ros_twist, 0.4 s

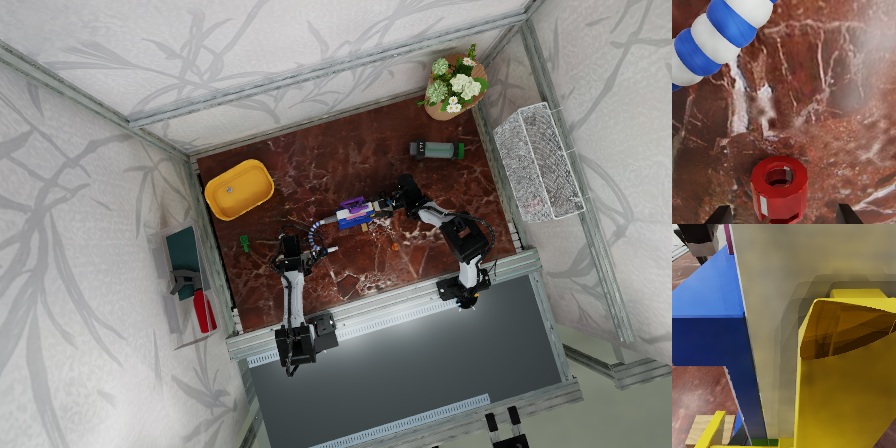R 366 -26 52, 0 97 -24, 100 0 0, 41. L 246 271 46, -1 1 -100, -99 -15 1, 54. Camera 285 116 1378, 5 -1 -100, -27 -96 0

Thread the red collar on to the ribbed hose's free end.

right_twist: {linear: {x: 0.001, y: 0.000, z: 0.000}, angular: {x: 0.00, y: 0.00, z: 0.00}}
right_gripper: {position: 0.030}
left_twist: {linear: {x: 0.001, y: 0.000, z: -0.027}, angular: {x: 0.00, y: 0.01, z: 0.00}}
left_gripper: {position: 0.055}
